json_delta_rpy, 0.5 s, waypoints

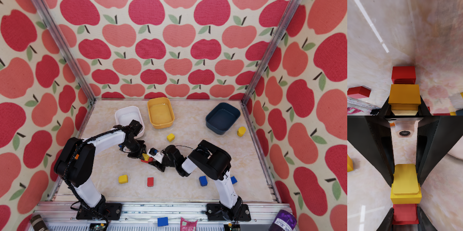R 255 83 19, 24 86 -45, 96 -27 0, 31. L 267 125 48, -8 -35 -93, 97 -26 2, 31. Camera -115 -41 894, 63 0 -78, 0 -100 1

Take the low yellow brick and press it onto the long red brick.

{"right": {"position": {"x": -0.4, "y": -1.6, "z": -2.8}, "rotation": {"roll": -0.6, "pitch": 0.5, "yaw": -0.1}, "grip": 0.26}, "left": {"position": {"x": -2.0, "y": 2.3, "z": -6.6}, "rotation": {"roll": -0.1, "pitch": 1.9, "yaw": 0.5}, "grip": 0.22}}
